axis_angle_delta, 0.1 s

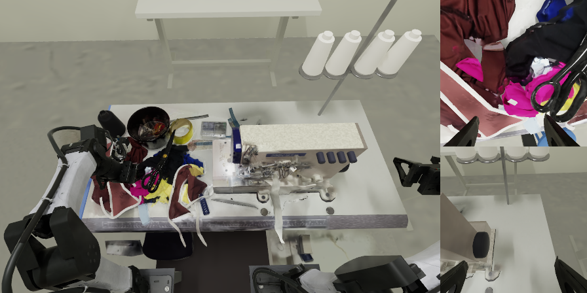R 272 -514 312, 84 -1 -54, -2 -100 -2, 92. L 335 291 91, 12 -12 -98, -11 -99 11, 70. Camera 57 -20 816, 47 -1 -88, -3 -100 0

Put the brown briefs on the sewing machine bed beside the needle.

right position: 0.0 0.0 0.0; rotation: -0.74 -0.60 0.30 0.1
left position: 1.3 3.9 0.1; rotation: 0.18 0.19 0.96 14.5; gripper: 6.6
